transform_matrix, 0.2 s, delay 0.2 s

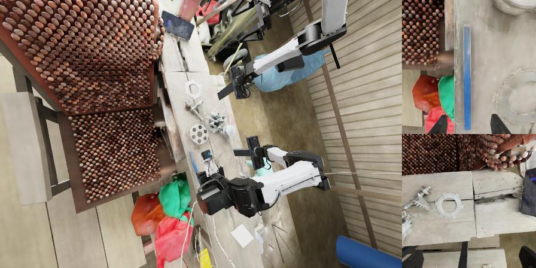R 274 -276 307, 49 0 -87, -1 -100 -1, 95. L 425 207 73, -1 -20 -98, -100 -8 2, 45. Camera 653 65 589, -45 -4 -89, -87 23 43
right matrix: 0.873 -0.010 0.488 0.274 -0.012 -1.000 0.001 -0.276 0.488 -0.007 -0.873 0.307; gripper: 0.095
left matrix: 0.087 -0.996 -0.007 0.425 -0.975 -0.084 -0.203 0.207 0.202 0.025 -0.979 0.073; gripper: 0.045

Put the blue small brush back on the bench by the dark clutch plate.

left matrix: 0.084 -0.996 0.014 0.425 -0.974 -0.085 -0.210 0.208 0.211 0.004 -0.978 0.085
